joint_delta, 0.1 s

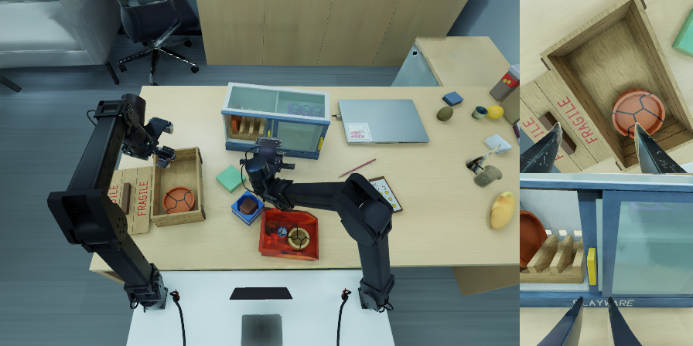R joints 48 116 67 25 54 19, 437 -19 116, 95 -13 -27, -13 -99 2, 23. L joints 4 98 94 -75 3 24, 357 323 160, 15 -6 -99, -35 -94 0, 67. Camera -113 30 866, 52 -2 -85, 0 -100 2

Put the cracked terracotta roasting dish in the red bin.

R500500500500500500499 L483494457510487567460
